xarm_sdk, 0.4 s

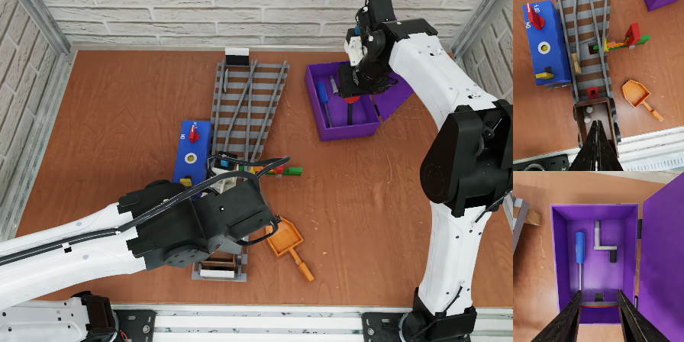R 516 -218 94, 34 4 -94, 15 -99 1, 47. L 175 67 152, 42 -7 -90, -21 -98 -1, 0. Camera -6 6 716, 44 0 -90, 1 -100 0
right.set_servo_cartesian([516.0, -218.1, 93.7, 179.6, -19.9, 8.9])
right.set_gripper_position(437)
left.set_servo_cartesian([175.4, 67.3, 151.5, -179.1, -25.2, -12.3])
left.set_gripper_position(0)

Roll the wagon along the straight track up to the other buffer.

right.set_servo_cartesian([518.5, -217.7, 77.3, 179.8, -20.1, 8.8])
right.set_gripper_position(427)
left.set_servo_cartesian([180.5, 67.5, 120.6, -178.9, -25.1, -12.4])
